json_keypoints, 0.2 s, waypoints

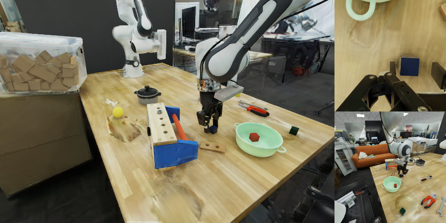R 557 102 21, -20 0 -98, -4 100 1, 57. Camera 217 594 426, 69 -53 -49, -61 -79 -1
{"arm": {"points": [581.0, 102.0, 138.5, 558.3, 63.3, 20.9, 554.9, 139.9, 21.3]}}

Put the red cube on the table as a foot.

{"arm": {"points": [578.5, 101.8, 140.5, 555.1, 63.0, 23.0, 551.7, 139.4, 23.3]}}
